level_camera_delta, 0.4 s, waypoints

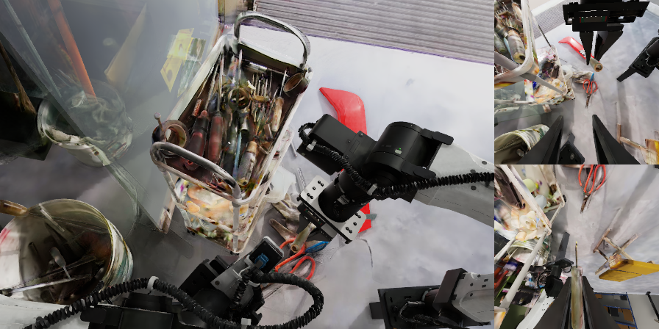R 123 589 139, -34 91 -25, 74 10 -66, 15. L 15 542 66, 42 72 56, 72 11 -68, 40. Camera 1044, 3 91 41, 100 -4 0

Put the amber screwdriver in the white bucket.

R491490486493503510485 L567491518516502488501
